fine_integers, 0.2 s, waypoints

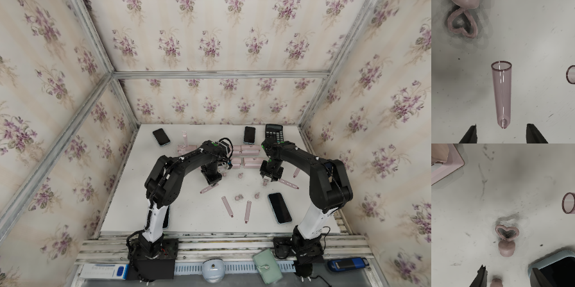R 303 -227 63, -1 0 -100, -46 -89 0, 40. L 286 64 66, -6 4 -100, -88 -47 3, 44. Camera -133 56 875, 63 -2 -77, -2 -100 1
30273,-22713,6324,30478,-7509,-73,3975,28606,6398,6639,-26842,16219,1119,4425

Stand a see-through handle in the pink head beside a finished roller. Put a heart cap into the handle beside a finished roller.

30270,-22693,6318,30494,-7483,-82,4002,27912,6987,6501,-26765,15676,1265,4451
